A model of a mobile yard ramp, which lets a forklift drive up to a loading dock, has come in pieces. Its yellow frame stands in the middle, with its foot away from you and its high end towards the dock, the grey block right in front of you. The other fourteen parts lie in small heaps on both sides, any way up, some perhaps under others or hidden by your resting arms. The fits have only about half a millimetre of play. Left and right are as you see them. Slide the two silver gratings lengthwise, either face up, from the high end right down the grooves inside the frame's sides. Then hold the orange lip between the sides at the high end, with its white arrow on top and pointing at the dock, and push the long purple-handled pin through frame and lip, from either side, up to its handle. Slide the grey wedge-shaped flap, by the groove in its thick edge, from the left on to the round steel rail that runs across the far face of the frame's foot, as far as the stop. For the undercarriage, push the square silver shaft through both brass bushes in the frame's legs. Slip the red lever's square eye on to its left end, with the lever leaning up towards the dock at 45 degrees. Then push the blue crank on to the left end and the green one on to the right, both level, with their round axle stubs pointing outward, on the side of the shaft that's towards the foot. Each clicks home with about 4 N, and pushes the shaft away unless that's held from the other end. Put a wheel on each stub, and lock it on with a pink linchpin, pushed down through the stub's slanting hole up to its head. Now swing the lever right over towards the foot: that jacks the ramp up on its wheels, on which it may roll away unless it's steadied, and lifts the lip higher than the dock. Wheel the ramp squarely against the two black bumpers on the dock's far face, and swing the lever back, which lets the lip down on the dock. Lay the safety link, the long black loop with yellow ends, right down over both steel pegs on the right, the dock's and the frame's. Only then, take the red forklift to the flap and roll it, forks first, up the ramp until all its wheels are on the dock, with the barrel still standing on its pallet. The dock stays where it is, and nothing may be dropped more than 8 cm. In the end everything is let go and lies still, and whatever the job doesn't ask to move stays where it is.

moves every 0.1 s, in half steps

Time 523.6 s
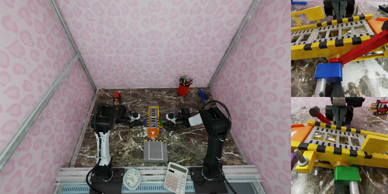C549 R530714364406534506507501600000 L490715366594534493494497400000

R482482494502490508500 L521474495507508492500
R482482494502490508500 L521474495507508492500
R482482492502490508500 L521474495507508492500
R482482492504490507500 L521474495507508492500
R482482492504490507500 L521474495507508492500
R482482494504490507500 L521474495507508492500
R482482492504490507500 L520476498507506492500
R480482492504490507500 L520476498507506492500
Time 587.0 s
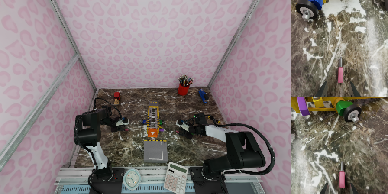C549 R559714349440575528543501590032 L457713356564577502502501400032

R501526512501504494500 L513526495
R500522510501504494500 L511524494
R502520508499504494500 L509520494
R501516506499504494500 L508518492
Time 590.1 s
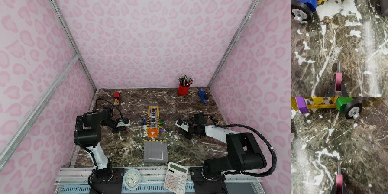C549 R559714348443577527545502589008 L459714353564577499503497400008

R498476519506500501493 L497476515507500503493
R498480519506500501493 L499478515507500503493
R498486511 L498484509
R499496504 L498494502
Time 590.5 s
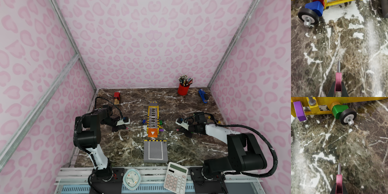C549 R558711350443577529545500589008 L459710355564577502503501400008

hold
hold
hold
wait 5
R496498501494504501493 L502500502496496501493
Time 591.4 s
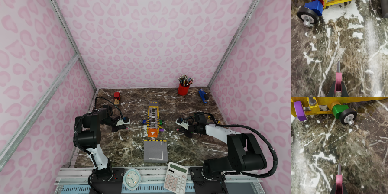C549 R558711350443577529545500589008 L459710355564577502503500400008

R495496503490510502493 L505496503490490500493
R491496504482518504493 L511490506482480500493
R488498503475524506493 L516484507476474501493
R486498503467532507493 L520482506469466501493
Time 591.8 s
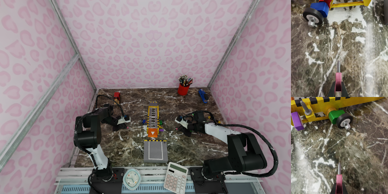C549 R557709351443577529551506586008 L460709356563577501511492401008

R484500503461536509493 L520480506466462501493
R484502503457540509493 L520480506461458500493
R484504501455542510493 L518478506461456500493
R486504501455542510493 L520480506459454501493
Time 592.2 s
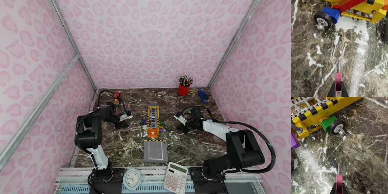C549 R553708353444579525564523573008 L464706357563578500530476408008

R484502501455542510493 L519482504460454503493
R484502501455542510493 L520482506460454503493
R484500499455542508493 L520482508462454502493
R485502499455542508493 L518482508462454502493
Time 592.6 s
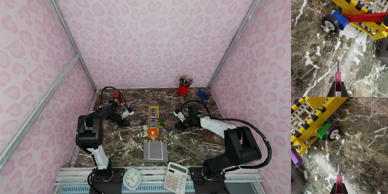C549 R550706355444580520575539553008 L467704358562578498549459423008

R485502499455542508493 L520484508462456502493
R486502501455542508493 L520484508460456503493
R484502499455540508493 L521488510460456503493
R482500500455540510493 L520492508460454503493
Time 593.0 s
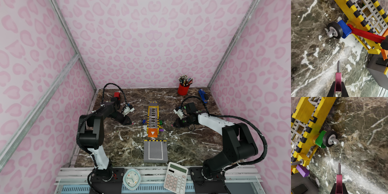C549 R548705356444581516582550529008 L470701359562578497563448442008

R482500500455540510493 L518496508458454503493
R481500498455540510493 L518500506458454503493
R477498499455540512493 L519500510458456503493
R475498497456538514493 L521504510458456503493
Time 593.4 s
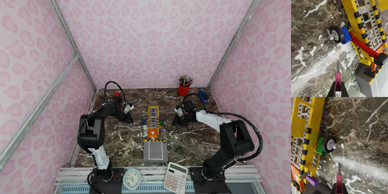C549 R545704358444582512583556502008 L474698360562578496573440468008

R475496497454538514493 L520506508455456502493
R475496497454538514493 L520506508455456502493
R475496499454538514493 L520504508455456502493
R475496497456538514493 L523504509457456501493
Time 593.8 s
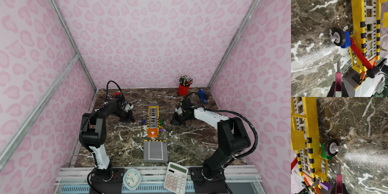C549 R542702360442581508578558475008 L476698361562578494578438495008

R475496497454538514493 L524504509457456501493
R473494498454538514493 L524506507457454499493
R473494500454538514493 L524506509457454499493
R473494500456538514493 L524506509457454499493
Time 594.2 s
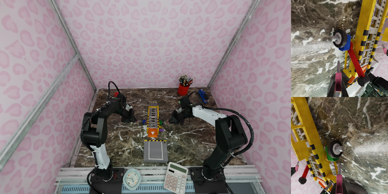C549 R539701361439579505567555450008 L479697362562578493577441524008

R473496498454538514493 L527504512457456499493
R473498500456536514493 L529504512456456497493
R474500502456536514493 L529506512456456497493
R478510503461530510493 L528510508456456497493
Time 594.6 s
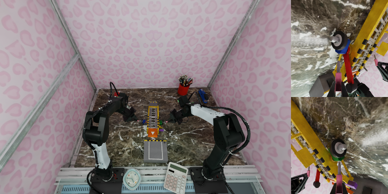C549 R536700362436576502553547430008 L482697364562578492570449550008

R480518504467526509493 L529512510458458497493
R487524505477516509493 L525518513466464495493
R489524505485510507493 L522522516474472493493
R491522506491506506493 L518526515480478494493
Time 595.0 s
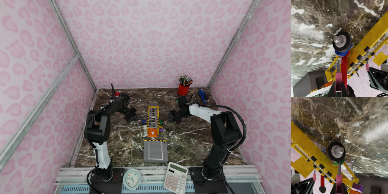C549 R534702363434576500545540420008 L485698364563577490561459568008

R495518503495502505493 L515522513487486495493
R494514501497500505493 L515522511490492494493
R496512499 L514524509492496493493
R495510497497498505493 L512526510494496493493
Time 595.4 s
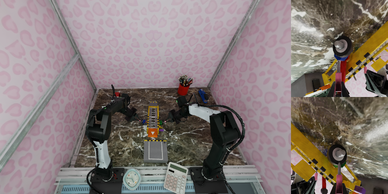C549 R534703364434575501544540419008 L485700365563577490557462573008

R497510495497498505493 L512524510495498495493
R497512495497498505493 L512518508497498495493
R499510494 L509516504497500495493
R501510494 L509512504499500494493
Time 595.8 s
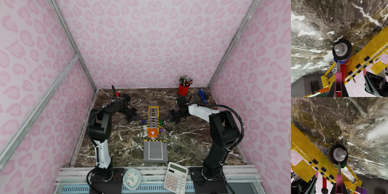C549 R533703364433574501544540419008 L486701366563577490556463574008

R503508493 L509512502499500494493
R503508493 L509512502497500495493
R501504496 L508512500497500495493
R501502496 L506512499
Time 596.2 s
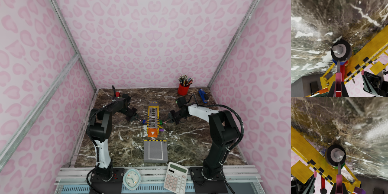C549 R533704363432574500544540419008 L486702367564576490556462574008

L506510499
L503506497
L501504496
L499504496
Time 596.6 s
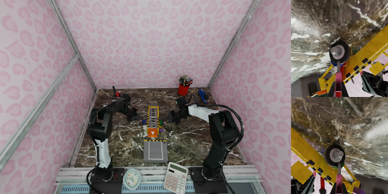C549 R533704363432574499544539419008 L487703367566575490555461574008

L499504494
L499504496
L499504496
hold
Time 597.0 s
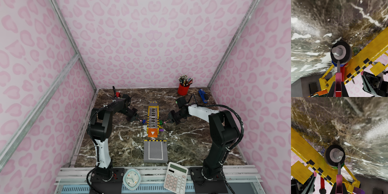C549 R533704363432574499544539419008 L487703366566575490555462574008

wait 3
R501500504500500498493 L497500503
R501500506497502497493 L493502504498500498492
R501500506 L491502506
R501500506 L492502508
R502498508 L493494508
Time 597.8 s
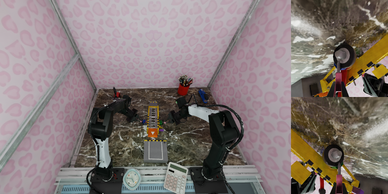C549 R534704363433574499544539419008 L487705366565575488555463575008

R500498510 L493490508
R500498510 L493488508
R500500508 L493488508
R503502503 L493488508
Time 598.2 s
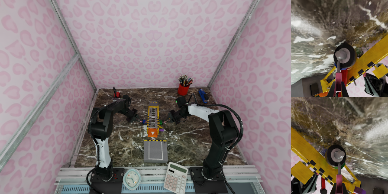C549 R533704364433574499544538419008 L487705366566574488555463575008

L495490507
L498490509
L499492506
L501496504
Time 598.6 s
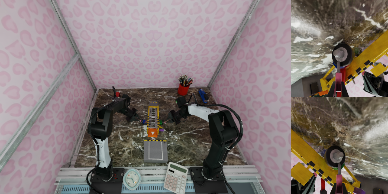C549 R534704364434575499544538418008 L486704367566574489555462574008

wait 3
R498498500 L500500498
R496500501 L499500496
R497500503 L499502496
R497502503 L500504498
R499502504 L500504498
R501504504 L500506500
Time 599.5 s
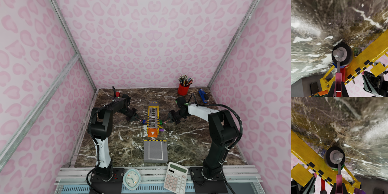C549 R534705364434575499544537418008 L486704367566574489555462574008

R499504506 L500508500
R499504506 L500508500
R499504506 L500510502
R499502506 L500512502
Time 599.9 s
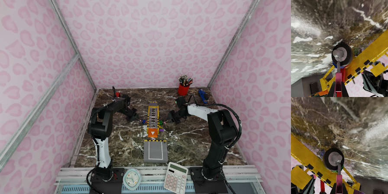C549 R534706364434575498544536418008 L486704367566574489555462574008

R499502506 L501512504
R499502506 L501512504
R497500507 L501510504
R499500504 L501510504
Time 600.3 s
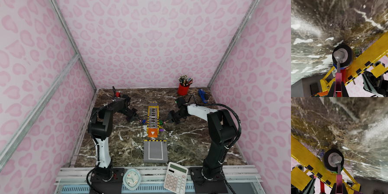C549 R534706364434575498544536418008 L486704367566574488556462574008

R501500504 L498508502
R503500503 L496508501
R500502502 L500508498
R498502500 L503508493
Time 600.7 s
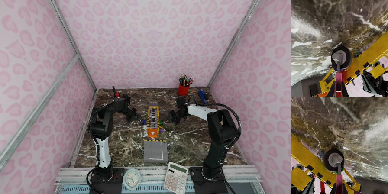C549 R534706364434575498544536418008 L486705368566574490555461574008

R496502501 L507508492
R494502501 L508508490
R495502505 L507506492
R498500509 L505506495
R502500508 L499506496
R504500509 L494506499
R501502506 L496508499
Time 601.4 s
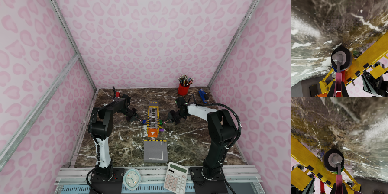C549 R534706364434575498544536418008 L486705368566574489555461574008

R499504504 L499508496
R499504504 L503504497
R497506507 L505504497
R497506507 L505504497
R497506507 L505504495
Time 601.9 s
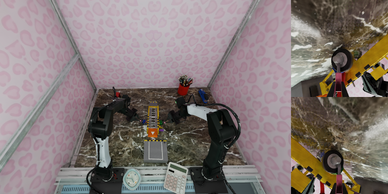C549 R534707364434575498544536418008 L486706368566574489555462574008

R497502507 L503504495
R499500506505498503493 L503504495
R499498504504498501493 L501504496
R499498504504498501493 L501504496
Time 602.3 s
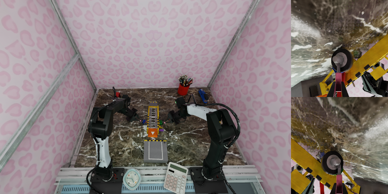C549 R534707364434575498544536418008 L486706368566574489555461574008

R499498504 L501504496
R499498504 L501504496
R499498504 L501502496
R499498504
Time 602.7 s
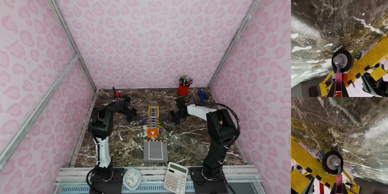C549 R534707364434575498544536418008 L486706368566574490555461574008

R499498504
R499498504
R499498504
R498496502 L498502500498502498506
R500494500 L495504503
R499490496 L495508505500502498509
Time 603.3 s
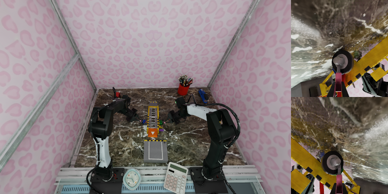C549 R534707364434575498545537418008 L486707368566574489555462574008

R500486490 L495508507
R500486490 L497504507
R501484485498500500493 L497506507
R501480484 L497506507
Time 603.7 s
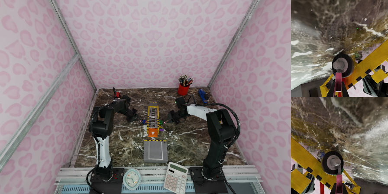C549 R533707364434575498544537419008 L486708369566574489555461574009

R501480484 L498510509
R501480484 L498510509
R502480483 L497506507
R503480485 L497504507
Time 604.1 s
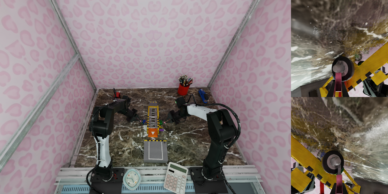C549 R533706364434575499544538419008 L486709369567574489554461574009

R503484485 L497504507
R502496483493500497493 L497504507
R502508483491500496493 L495504505
R504514483489500496493 L495504505
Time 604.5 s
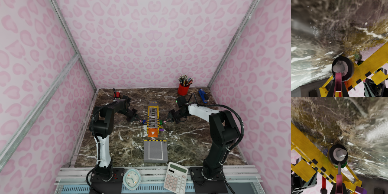C549 R534703364433574500544540420008 L486709369567573489554461574009

R503512487491500498493 L497504505
R502510491493500497493 L497504505
R501510494 L497504503
R501508496 L497504503
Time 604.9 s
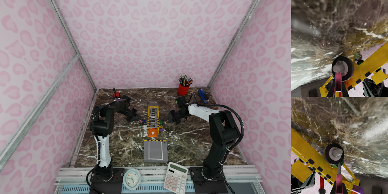C549 R534704363434575498544538419008 L486709369568573488555461574009

R500508498 L497502503
R500508498 L497504503
R500508500 L497502503
R500506500 L498502502
R500506500 L498502502
L498502502
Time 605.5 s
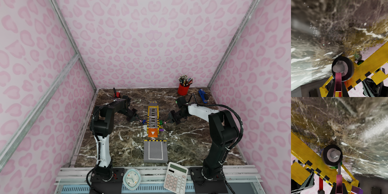C549 R534704363434575497545536418008 L486709370568573488555461574009

L497502503
L498502502
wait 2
R499500504 L498502502
R500498508502500502493 L498502500
R501498512505500503493
R499494515507500503493
R499492515507500503493
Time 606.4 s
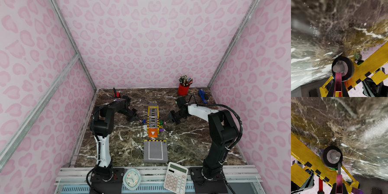C549 R534705363434575498545537418008 L486709370568573488555461574009

R501494512505500503493
R500494510
R500494510
R500492510
R500492508
R497492507
R497492507
R497494507
R499494506
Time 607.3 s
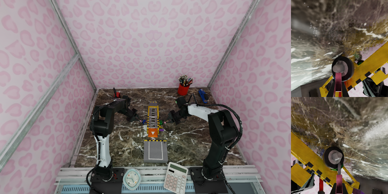C549 R534705363434575498545538419008 L486709370568573488555461574009

R499494506
R499494504
R498496502
hold
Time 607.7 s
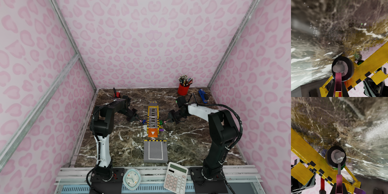C549 R534704364433574499544539419008 L486709370568573488555461574009

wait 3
R500498502
R501500504
R500502502
R502506500
R502506498
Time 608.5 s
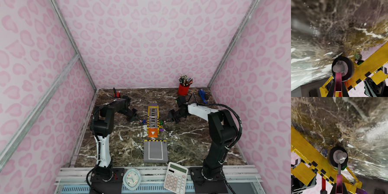C549 R533704365433574499544539419008 L486709370568573488555461574009

R502508500
R502508500
R502506502
R502506502
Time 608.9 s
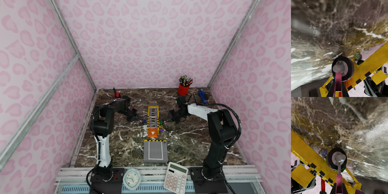C549 R534705365433574499544538419008 L486709370568573488555461574009

R500504502
R500504502
hold
R500504500
R502504500
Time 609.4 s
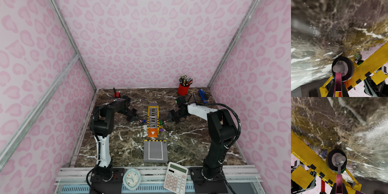C549 R534705365433574499544538419008 L486709369568573488555461574009

R503504497
R501504496
R499506494
R497506495
R494506493
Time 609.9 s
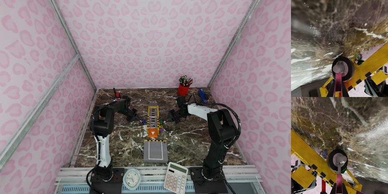C549 R534705366433574499544539419008 L486709369568573488555461574009

R497506497
R500504500
R504506499
R506504499
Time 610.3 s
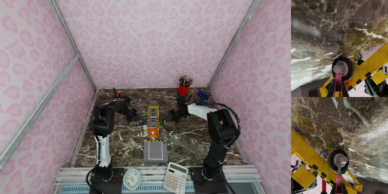C549 R534705366433574499544540420008 L486709369568573488555461574009

R503506495
R501508494
R501510494
R501510496
R501510496
R501510494
R501510494
R503510493
R503510493
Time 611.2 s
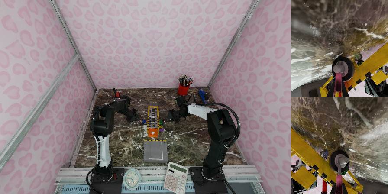C549 R533706366432574500544540420008 L486709369568573488555461574009

R503510493
R503508493
R503508493
R505508493
R505508493
R505508493
R503506493
R503506493
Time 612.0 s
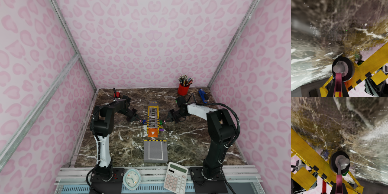C549 R533706367432573500544541420008 L486709369568573488555461574009

R502506491
R503502493
R503496493
R501488494
R501482494500500500493
R501478494
R499474494
R499474494
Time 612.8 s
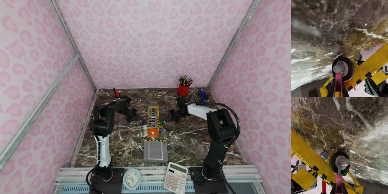C549 R533706367432574500544541420008 L486709369567573488555461574009

R499474494
R499474494
R499474494
R497476497
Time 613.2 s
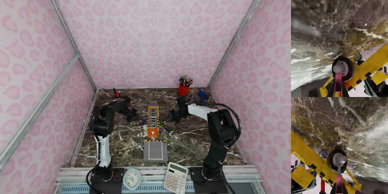C549 R534705364433574498544537418008 L486709369567573488555461574009

R495480503
R493482516511500504493
R492482520513500505493
R493484522513500503493
